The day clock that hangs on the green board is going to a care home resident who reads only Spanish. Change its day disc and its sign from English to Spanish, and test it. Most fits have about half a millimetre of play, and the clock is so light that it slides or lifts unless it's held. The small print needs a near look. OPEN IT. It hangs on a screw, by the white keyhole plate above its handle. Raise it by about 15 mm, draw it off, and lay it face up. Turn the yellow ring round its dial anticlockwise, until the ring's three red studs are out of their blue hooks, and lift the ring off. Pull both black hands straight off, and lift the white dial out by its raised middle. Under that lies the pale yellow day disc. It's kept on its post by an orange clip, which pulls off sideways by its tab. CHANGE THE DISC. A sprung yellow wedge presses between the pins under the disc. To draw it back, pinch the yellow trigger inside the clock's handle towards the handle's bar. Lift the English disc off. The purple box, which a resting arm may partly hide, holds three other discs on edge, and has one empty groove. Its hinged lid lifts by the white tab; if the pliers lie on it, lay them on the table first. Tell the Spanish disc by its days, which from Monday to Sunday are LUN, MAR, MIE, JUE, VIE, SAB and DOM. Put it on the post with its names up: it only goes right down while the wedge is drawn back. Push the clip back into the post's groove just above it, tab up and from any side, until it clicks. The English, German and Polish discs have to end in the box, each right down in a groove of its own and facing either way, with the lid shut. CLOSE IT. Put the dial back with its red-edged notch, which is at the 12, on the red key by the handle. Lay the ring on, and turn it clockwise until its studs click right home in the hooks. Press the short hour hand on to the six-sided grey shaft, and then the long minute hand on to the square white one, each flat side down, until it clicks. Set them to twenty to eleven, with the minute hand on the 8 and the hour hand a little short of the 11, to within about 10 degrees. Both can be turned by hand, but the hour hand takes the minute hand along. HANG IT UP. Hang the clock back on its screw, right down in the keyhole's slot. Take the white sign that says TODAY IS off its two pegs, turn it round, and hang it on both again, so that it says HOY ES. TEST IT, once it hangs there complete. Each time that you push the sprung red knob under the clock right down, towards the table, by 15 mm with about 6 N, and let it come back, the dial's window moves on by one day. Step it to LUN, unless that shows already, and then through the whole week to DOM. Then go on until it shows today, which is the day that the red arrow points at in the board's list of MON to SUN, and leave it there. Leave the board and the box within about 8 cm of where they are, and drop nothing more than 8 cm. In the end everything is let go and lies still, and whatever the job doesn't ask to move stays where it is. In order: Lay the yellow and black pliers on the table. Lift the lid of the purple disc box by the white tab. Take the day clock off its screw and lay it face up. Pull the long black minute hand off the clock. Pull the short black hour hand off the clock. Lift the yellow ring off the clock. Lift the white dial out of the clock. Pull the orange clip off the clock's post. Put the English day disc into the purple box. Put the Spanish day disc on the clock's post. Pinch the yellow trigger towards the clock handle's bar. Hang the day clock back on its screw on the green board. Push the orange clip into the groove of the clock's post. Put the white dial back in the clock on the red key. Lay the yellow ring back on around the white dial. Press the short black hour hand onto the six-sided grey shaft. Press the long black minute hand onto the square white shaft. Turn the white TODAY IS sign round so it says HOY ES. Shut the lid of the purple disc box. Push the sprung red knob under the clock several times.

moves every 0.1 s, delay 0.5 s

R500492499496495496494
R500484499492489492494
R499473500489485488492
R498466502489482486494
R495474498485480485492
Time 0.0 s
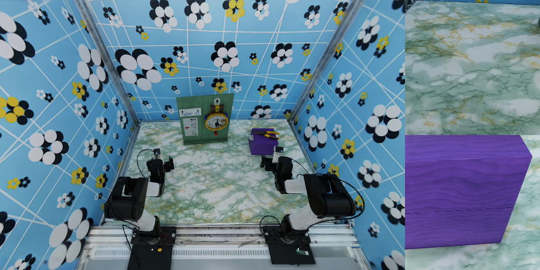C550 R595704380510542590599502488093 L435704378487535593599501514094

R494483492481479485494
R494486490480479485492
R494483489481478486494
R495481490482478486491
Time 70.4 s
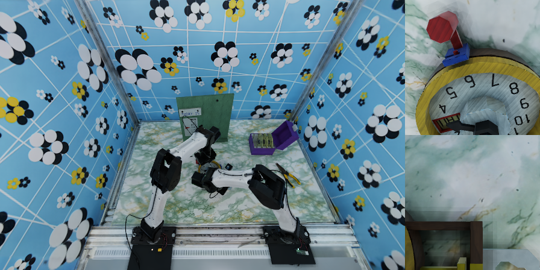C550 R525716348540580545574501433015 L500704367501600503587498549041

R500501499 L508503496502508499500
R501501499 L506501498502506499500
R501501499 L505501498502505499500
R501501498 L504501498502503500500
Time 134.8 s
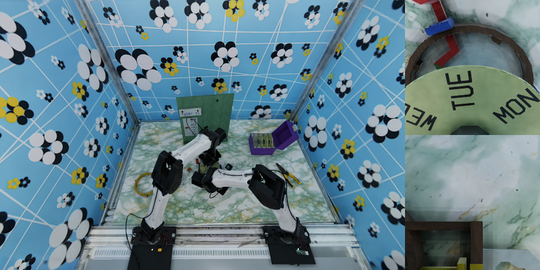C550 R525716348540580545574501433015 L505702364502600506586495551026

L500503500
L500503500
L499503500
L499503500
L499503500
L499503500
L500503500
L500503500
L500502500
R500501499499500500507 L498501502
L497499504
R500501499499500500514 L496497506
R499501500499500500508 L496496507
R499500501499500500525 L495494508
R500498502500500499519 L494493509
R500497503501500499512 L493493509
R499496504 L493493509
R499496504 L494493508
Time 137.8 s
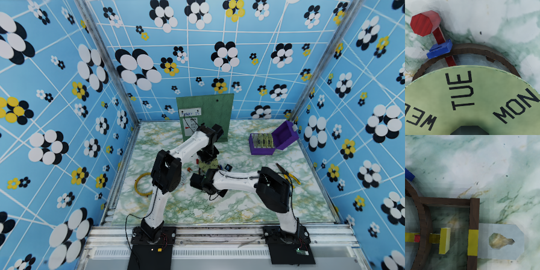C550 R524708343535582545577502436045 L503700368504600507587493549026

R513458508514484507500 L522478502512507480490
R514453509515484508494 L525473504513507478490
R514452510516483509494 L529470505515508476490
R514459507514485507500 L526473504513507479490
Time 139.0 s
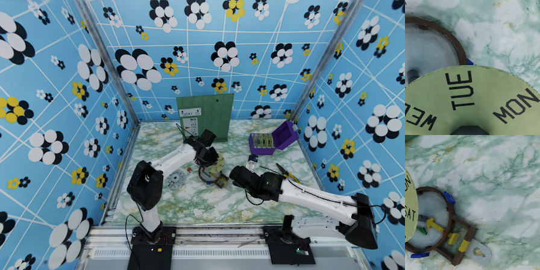C550 R541677341490573567593532479034 L512693363543587525580450533026

R484484517514479511500 L530459501518509474490
R478482515515481512500 L528458503516508477490
R474478513515483511500 L525458505515507479490
R477476512515487511500 L521460505513506481490
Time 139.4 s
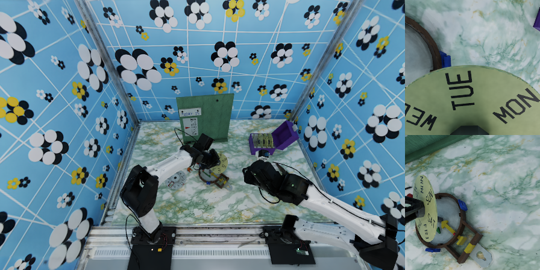C550 R546668341475567570592540494029 L516691361557577529573436525026

R482477513514490510500 L518463503512505483490
R484478512514492509500 L516464502511505485490
R486478512513493509500 L516464502511505485490
R487478512513494509500 L515464502511505486490
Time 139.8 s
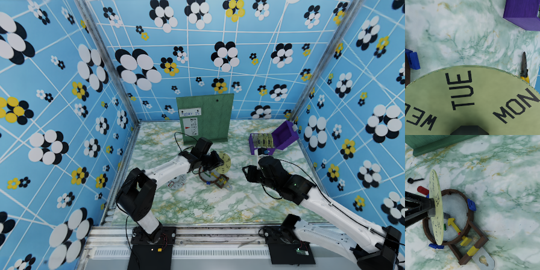C550 R545672344461564566589544509029 L521689360569565532564425515026

R489477512513495508500 L514465501510505487490
R491476509512496507500 L512466501509504488490
R492475508511497507500 L511467501508504489490
R494476506511498507500 L510469501508504489490
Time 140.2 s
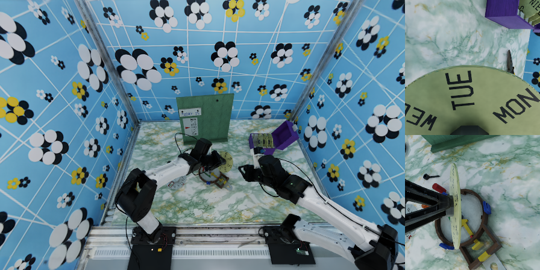C550 R542672346454561565587547517029 L523688360573559533559420511026

R495476506511499506500 L510470501508503490490
R496477506510499506500 L509470502508503490490
R496476506510499506500 L508473502507503492490
R497478505509499505500 L506480502505502494490
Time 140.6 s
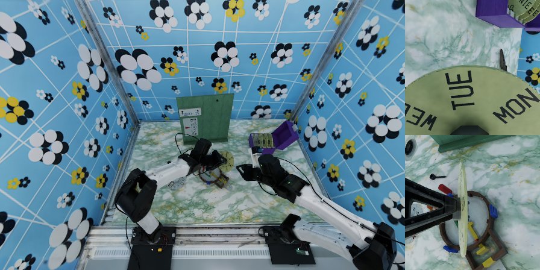C550 R540673348450559564585549522029 L524687360576555534557418508026

R498482504508500504500 L504489502503501496490
R498489503505500503500 L503495502
R499495502 L501497502
hold
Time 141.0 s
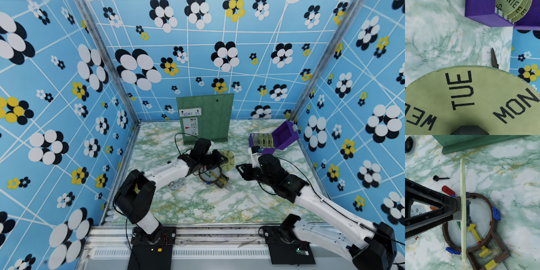C550 R539672348448557564583550524029 L525683360579551534552415504026

hold
hold
hold
hold
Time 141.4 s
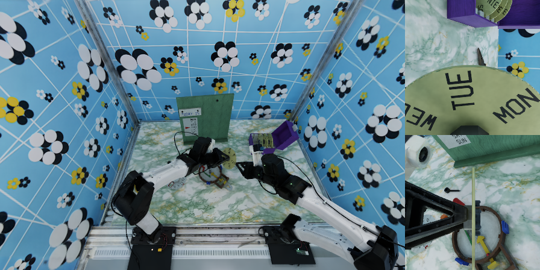C550 R539667349445549567581551528029 L527679361582546534548413500026

R497505505
R494509509
R492511512
R493510512
R495504509
R495501508
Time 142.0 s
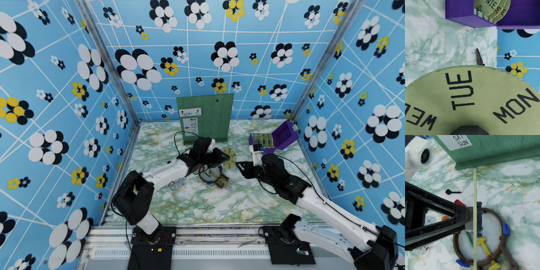C550 R538667349445549568581552528029 L527679361582545535548412500026

R495501508
R495504508
R494505508
R495503508
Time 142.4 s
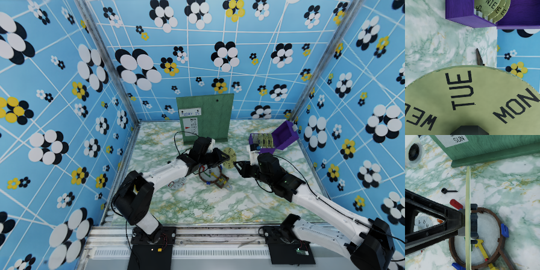C550 R537670352446551567582551527029 L527679361582545535548412500026

R496502506
R498500504
R499499502
R499500502
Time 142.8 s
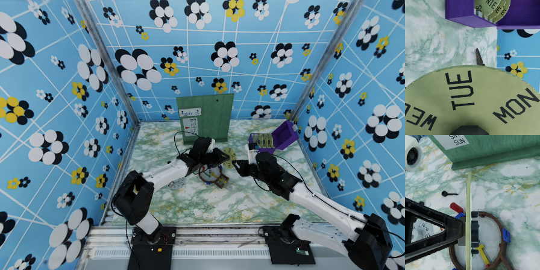C550 R535671354446550568581551528029 L527679361582545535548412500026

hold
hold
hold
R499500500500499499471
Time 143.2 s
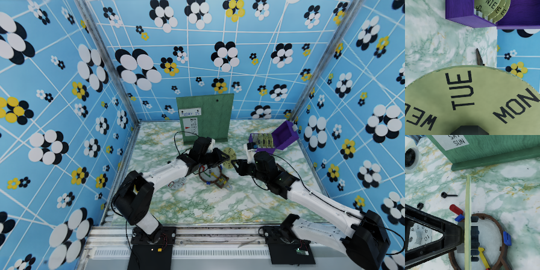C550 R534672355446549568581551528029 L527679361582545535548412500026

R499500500500499499471
R499499500500499500490
hold
hold
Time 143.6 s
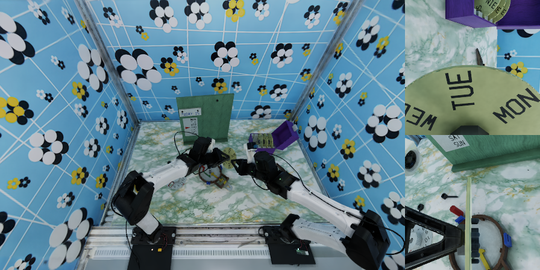C550 R534672355446549568581551528029 L527679361582545535548412500026

hold
hold
hold
hold
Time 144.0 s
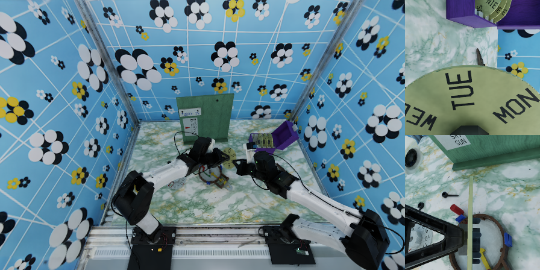C550 R534672355445549567581551529002 L527679361582546535548413500026

hold
L501500500500500500520
L501500500500500500520
L501499500500500500518
R499498500 L500499501
R499498500
R499498500
R499497500 L490494496
R499498500 L479488492
R499498500 L470483487
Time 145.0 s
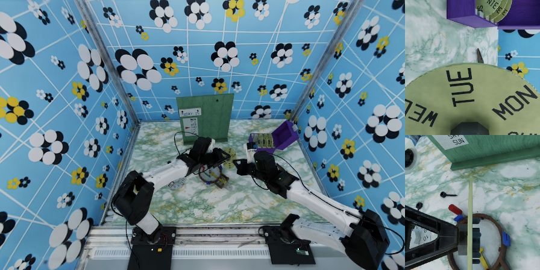C550 R534673355445550567581551528002 L527679361582546535549413500044

L464482484
L474497484498503503500
L486511486496504504500
R512491502500503497498 L494520488495504505500
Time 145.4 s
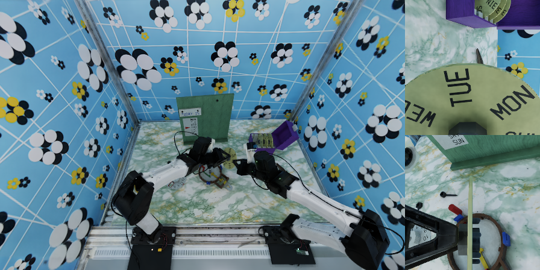C550 R534672356445550567581551528002 L526678361582545535548412500044

R525483504500506495498 L496519491496503504500
R532479505500507493498 L497517493497502503500
R534483513500510489498 L497515493498502503500
R532493521498512485498 L497513494498502502500
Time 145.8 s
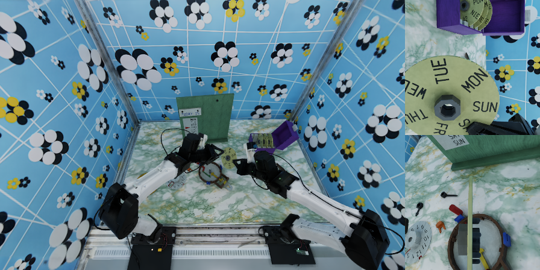C550 R534672356445550567581551528002 L518667359583541538546411498044

R525503519497511486498 L498508496
R526509525496513484498 L499503499
R528509528496514482498
R525505527498513484498
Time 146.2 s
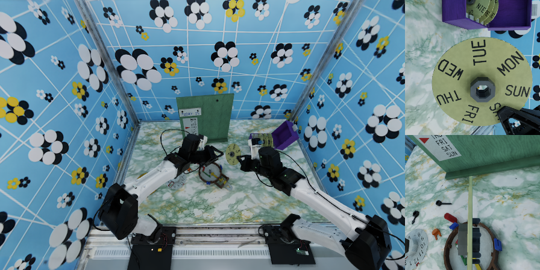C550 R540666358450550571584549524002 L517670358582544536547412499044

R528504529499515484498
R531505530498516483498
R528505527498514485498
R530508527498515484498
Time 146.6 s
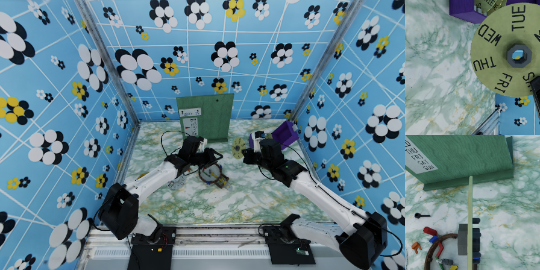C550 R546663365463556574590540514002 L517672356582546534549413500044

R531511524498514484498
R531511524498514484498
R530513520499513485498
R526512515499511487498
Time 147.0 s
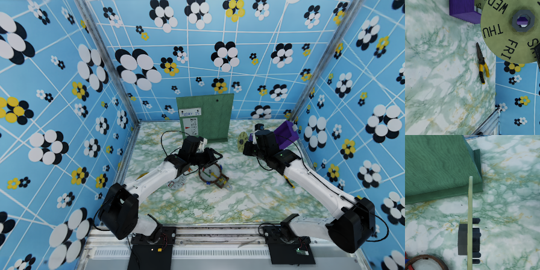C550 R551663376480561577596529502002 L517672356582546534549413500044

R523510511499510489498
R520507511500508490498
R518505509500507491498
R517505507500507492498
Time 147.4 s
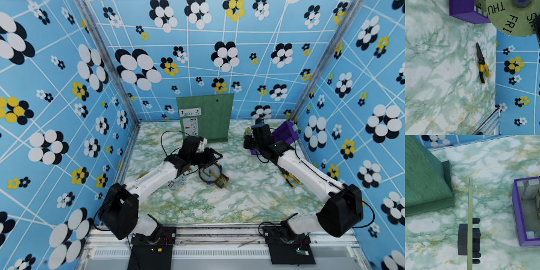C550 R557666384497564577598518490002 L517672356582546534549413500044

R516504507500506493498
R515504507500506493498
R515504507500506493498
R513504505501505494498
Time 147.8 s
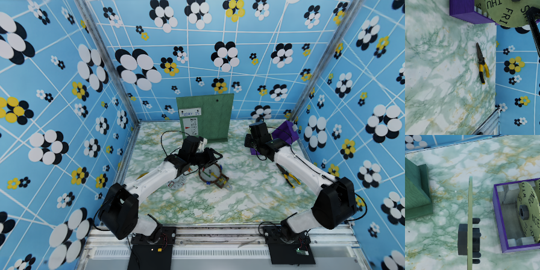C550 R561669388507565576598510483002 L517672356582546534549413500044

R511503503501504494498
R510502502501504495498
R510502502500504495498
R509502501500503496498
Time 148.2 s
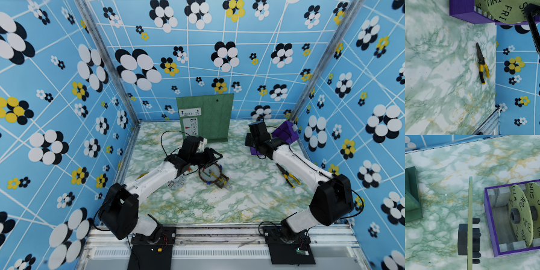C550 R563670390512565575598506479002 L517672356582546534549413500044

R508502501500503496498
R507502501500502497498
R505502500
R503502500
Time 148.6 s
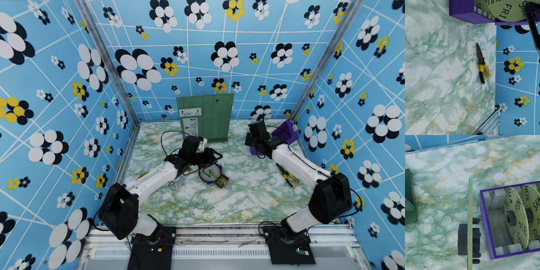C550 R564670391514564575597505478002 L517672356582546534549413500044

R501502500
hold
R500502499
hold
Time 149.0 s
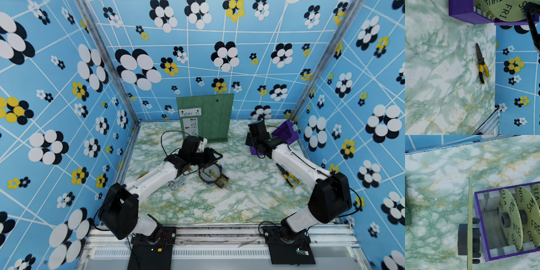C550 R565670391517564575597503476002 L517672357582546534549413500044

hold
R511498508500495500498
R523495517500489500498
R525493520501487500498
R519497520501483501498
R509501520501480501498
R499513515501482502498
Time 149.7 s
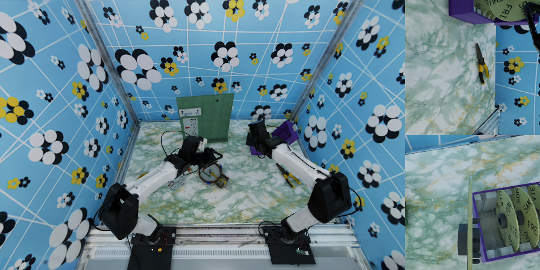C550 R566670392518564575597501476002 L517672357582546534549413500044

R493522510500487502498
R487526504500490502498
R486518502501492502498
R488513502502494502498
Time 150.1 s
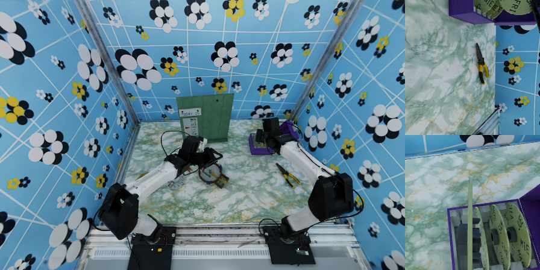C550 R578670397517563575598500479002 L517672357582546534549413500044

R489509503502495503498
R490510502502496503498
R490512501501496503498
R491512500500496502498
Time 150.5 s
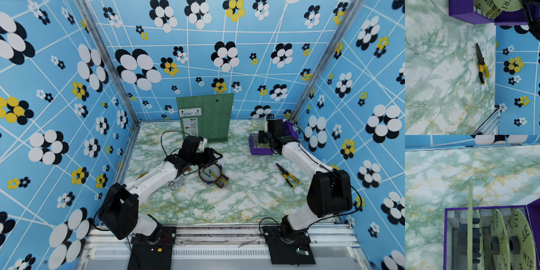C550 R581676400509564576599499489002 L517672357582546534549413500044

R491511501500496502498
R491511501501496502498
R491511500500497503498
R491509500500497503498
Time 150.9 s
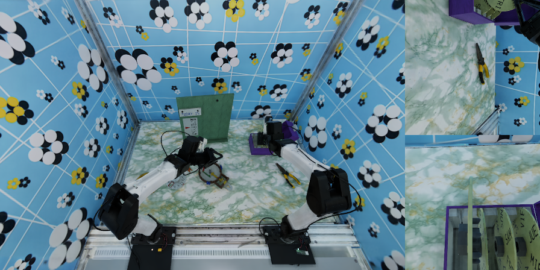C550 R580679400507563577600499491002 L517672357582546534549413500044

R491505501500497503498
R491503500501497503498
R491503499500497503498
R491504498500497503498
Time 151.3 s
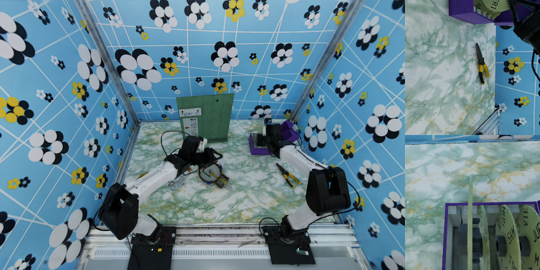C550 R580682400507563577600499491002 L517672357582546534549413500044

R491503499500497503498
R492503499499497502498
R494501499
R496500500
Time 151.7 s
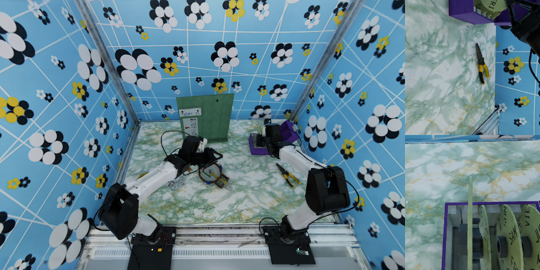C550 R580683401507563577600499491002 L517672357582546534549413500044

R498500500
hold
hold
hold
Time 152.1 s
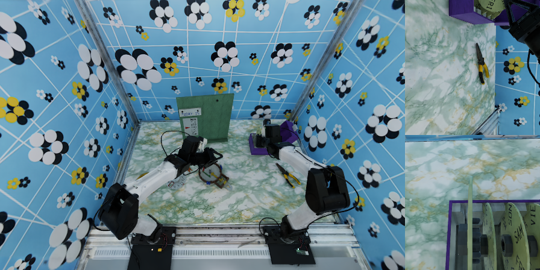C550 R579684400505563577600501493002 L517672357582546534549413500044

hold
R499502500
R498505500
R497507500
R497508500
R498507500
R500505500
R502503500
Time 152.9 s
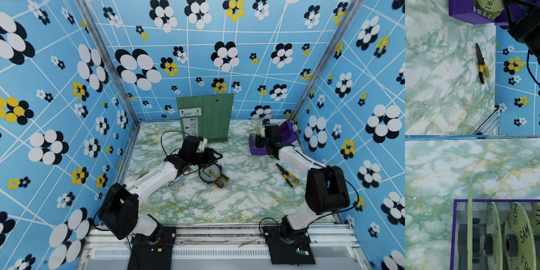C550 R578684400504564577600501494002 L517672357582546534549413500044

R502501500
R502501500
R503501499
R502501499
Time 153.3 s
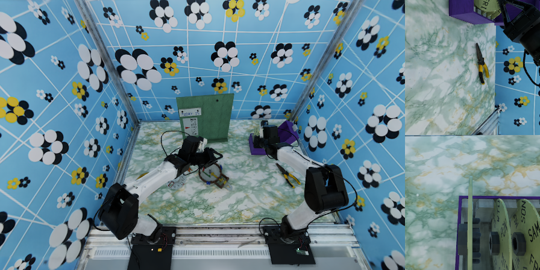C550 R576686400503564577600501495002 L517672357582546534549413500044

R503501500
R502499501
R502499500
hold
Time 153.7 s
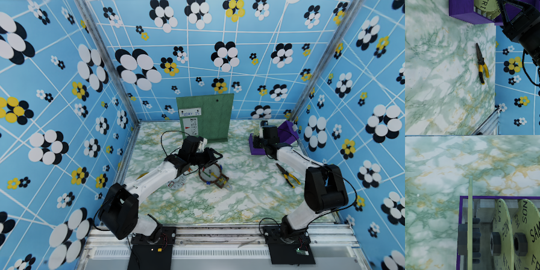C550 R576687400503564577600502495002 L517672357582546534549413500044

hold
hold
hold
R501501500
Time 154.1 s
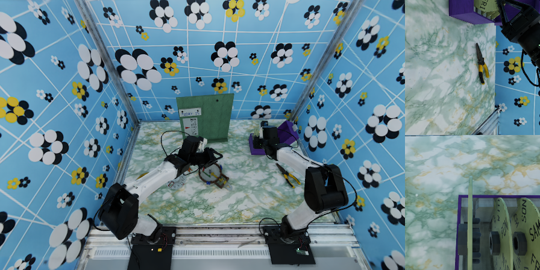C550 R576687400503564577600501495002 L517672357582546534549413500044

R501504501
R502506501
R501508501
R501510501
R500512501
R500510501
R499510501
